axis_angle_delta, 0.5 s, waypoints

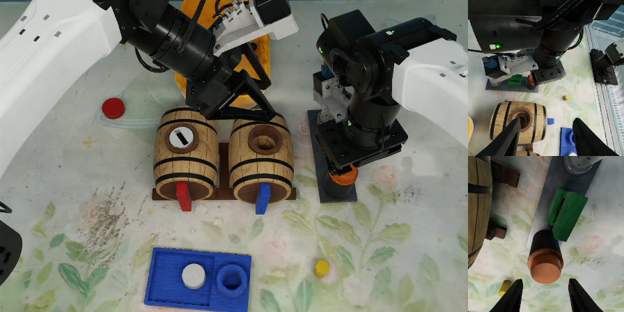R 331 -161 97, 0 0 -100, 39 -92 0, 48. L 341 -28 250, -15 -77 -62, -96 -4 28, 56. Camera 11 4 730, 46 0 -89, 0 -100 0

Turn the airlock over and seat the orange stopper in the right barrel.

right position: 0.4 0.2 -1.6; rotation: 0.36 0.71 0.61 0.1; gripper: 4.9
left position: 0.1 0.0 -0.2; rotation: 0.72 -0.64 0.26 0.2; gripper: 5.7
